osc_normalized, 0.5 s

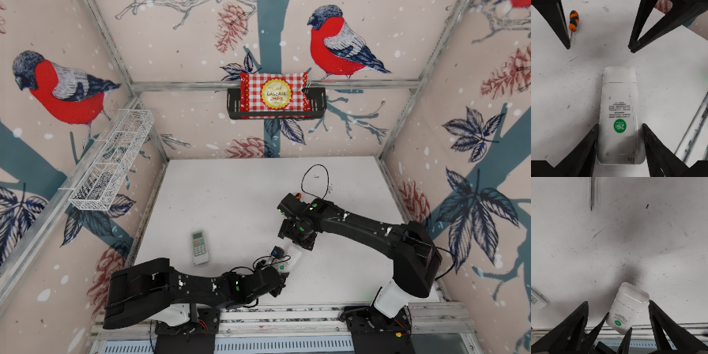R 234 -46 97, 12 16 -98, -35 -91 -20, 76. L 142 3 54, 52 -57 -63, -64 -75 16, 54. Camera -117 55 875, 64 -1 -77, -1 -100 0

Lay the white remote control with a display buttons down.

[-0.017, 0.035, -0.141, -0.095, 0.108, -0.313, -0.62, -0.010, -0.002, -0.088, 0.117, -0.076, -0.020, 0.14]
